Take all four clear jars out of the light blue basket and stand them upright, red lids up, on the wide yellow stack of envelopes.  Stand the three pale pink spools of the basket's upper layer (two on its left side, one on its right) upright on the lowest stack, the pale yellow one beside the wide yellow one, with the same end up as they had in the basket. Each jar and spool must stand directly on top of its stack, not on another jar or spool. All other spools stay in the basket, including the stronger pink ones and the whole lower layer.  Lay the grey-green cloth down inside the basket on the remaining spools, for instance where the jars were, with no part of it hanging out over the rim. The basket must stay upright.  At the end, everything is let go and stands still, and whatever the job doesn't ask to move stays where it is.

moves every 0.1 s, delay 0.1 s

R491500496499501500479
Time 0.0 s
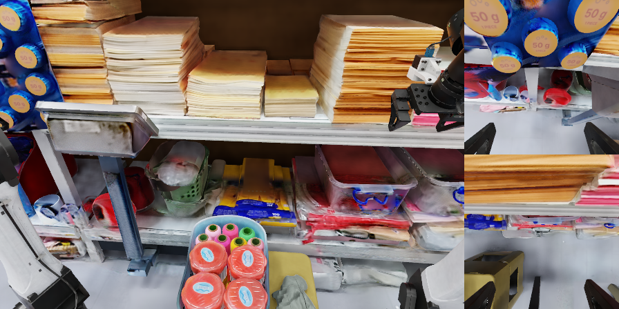C532 R593566382501588547600502494095 L361566393508555583600494494095

R481499492498502500479
R461498485498500501489
R446496477498498501500
R436496467498495501500
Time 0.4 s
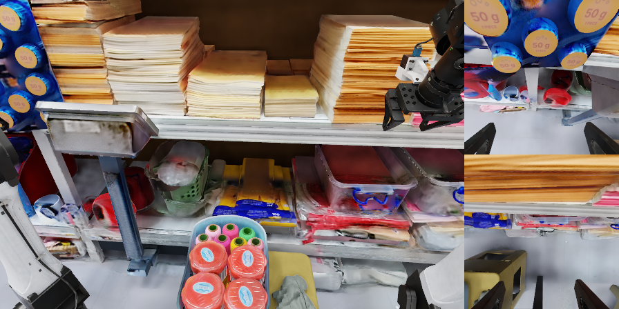C532 R585565382499588547600502498074 L361566393508555583600494494095

R434498463498493501500
R435503461497492501500
R438506462496491501500
R439510461495490500500
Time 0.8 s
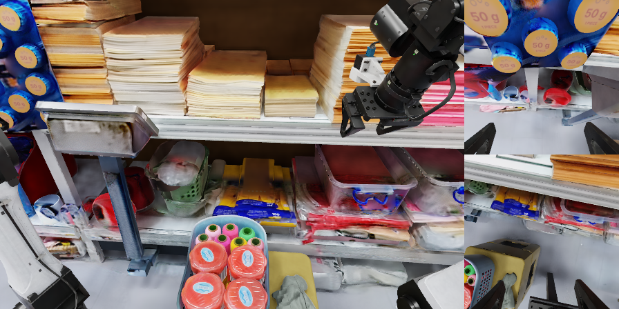C532 R558563371488588546598505517074 L361566393508555583600494494095

R440511461495489500500
R440516459495488498500
R440519460494488497500
R440524457494488495500
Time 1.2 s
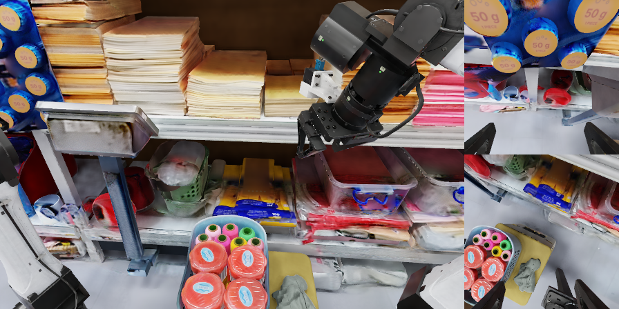C532 R534566357476589538592508539074 L361566393508555583600494494095

R441525455495488495500
R443528451497488495500
R446530449498488496500
R453537447499489496500
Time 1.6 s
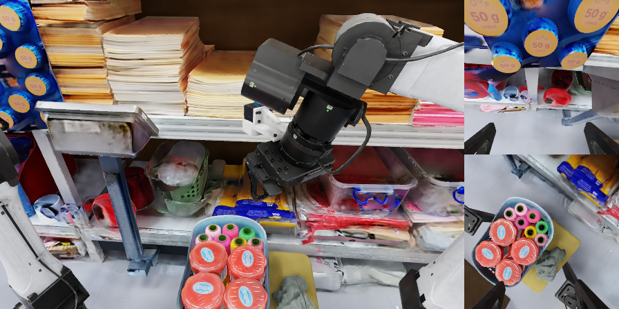C532 R513574339474593526582507557074 L361566393508555583600494494095

R458542447500489496500
R472545458501492497500
R481545469502494498500
R495539487503498497500
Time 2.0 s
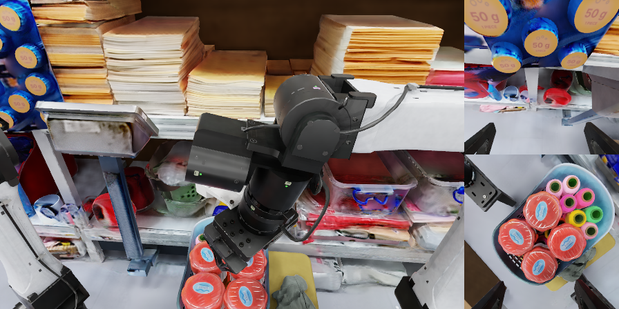C532 R501588320476595519571504570074 L361566393508555583600494494095

R503531497503500496500
R503518502503501497500
R503510503503501498500
R501503503503501499500
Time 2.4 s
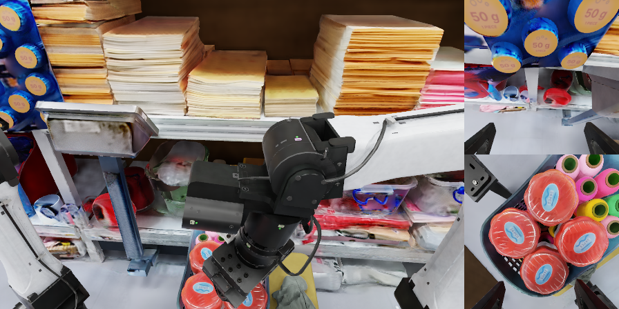C532 R501597317478596518570503571074 L361566393508555583600494494095

R503503503503501498500
R504504503503501498500
R505504503503500498500
R505504503503500498500
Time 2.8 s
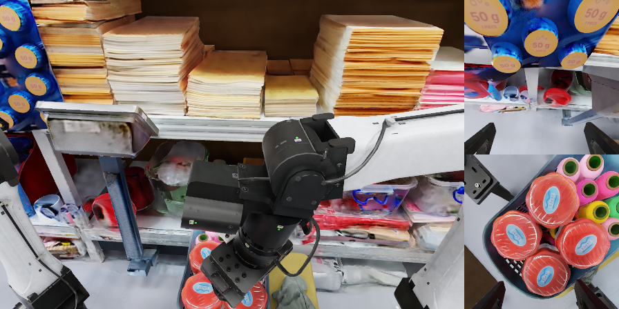C532 R500598318478596519571502571074 L361566393508555583600494494095

R503502502
R502499501
hold
hold
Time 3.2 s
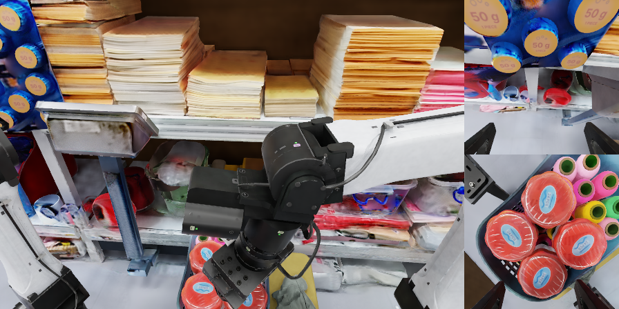C532 R501598318479595521571500571074 L361566393508555583600494494095

hold
R503501497
R505503495499498500500
R504507496
R502508498499498502500
